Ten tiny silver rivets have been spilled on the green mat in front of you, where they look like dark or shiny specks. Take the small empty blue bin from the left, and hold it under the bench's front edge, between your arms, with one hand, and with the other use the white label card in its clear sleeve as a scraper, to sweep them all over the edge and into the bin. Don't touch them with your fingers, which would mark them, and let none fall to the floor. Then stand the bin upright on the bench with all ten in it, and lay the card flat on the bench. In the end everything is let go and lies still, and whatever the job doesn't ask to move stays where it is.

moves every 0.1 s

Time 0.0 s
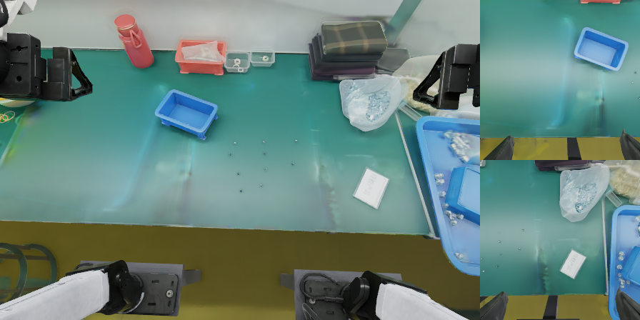C566 R568565300504588547600500492092 L429568309502589546600501495092

R502510500498502501500 L504508504500508501500
R504520500496504501500 L507515508500516502500
R505526500495506501500 L511520512501523502493
R507525500496507501500 L514520513502527502493
R508524499496508501500 L516520513502529502493
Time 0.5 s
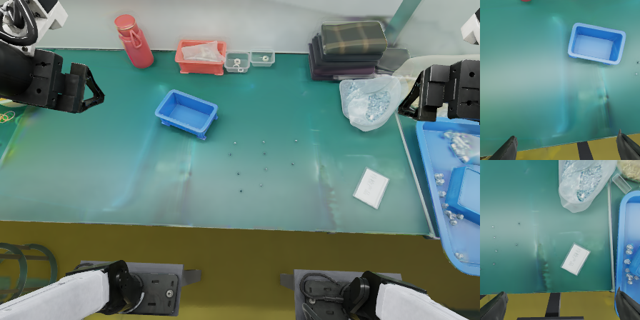C566 R568575300502592540599502489092 L431576312508589544597504476085

R508523498496509501500 L516521513501530502500
R509523498496509501500 L516521514502530502495
R510523499496509501500 L516521514502530502500
R510524499496509501500 L517520513502530502495
R510525500496509501500 L518520513502531501500
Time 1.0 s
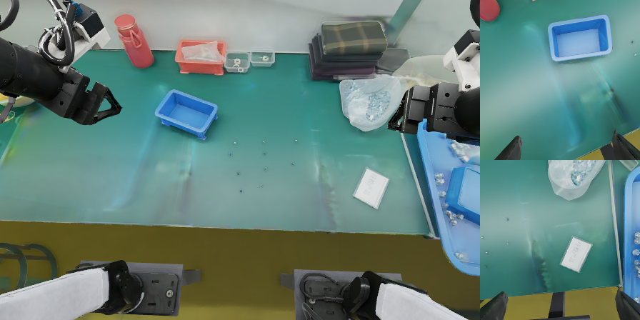C566 R570585299503594533598504481092 L435584316517590540585507448078

R510527500495509501500 L518521514503531501494
R510528500494509501500 L518521514503531501500
R510528500494509501500 L519521513503531501495
R510528500494510501500 L519520513503531501500
R510527500495510501500 L518520513503531501495
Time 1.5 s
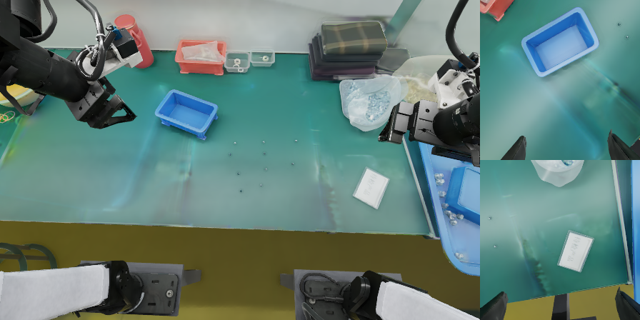C566 R573598298503597524596504471092 L440595321528591530559509420069

R510528500495509501500 L518521514503531501500
R510528500494509501500 L518520514503530500494
R509528500494509501500 L518519515504530500500
R509528500494509501500 L517517516505530500495
R510528499494509501500 L516514518506530500500
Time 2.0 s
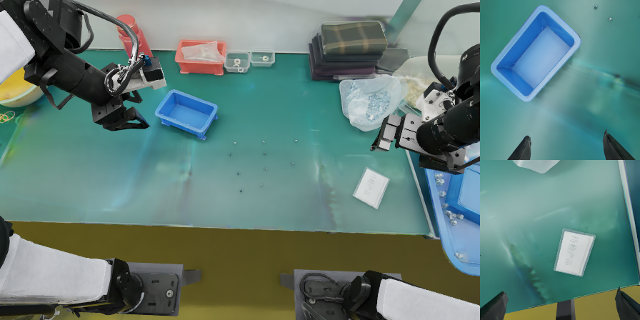C566 R575609298502599516593504463092 L444606323534592518531507405061

R510528499494509501500 L516512520507530500495
R510528499494509500500 L516511521507530500500
R509528499494509500500 L516512520506530500494
R510529499494509500500 L516513519506530500500
R510527499494509501500 L515513517505528499495
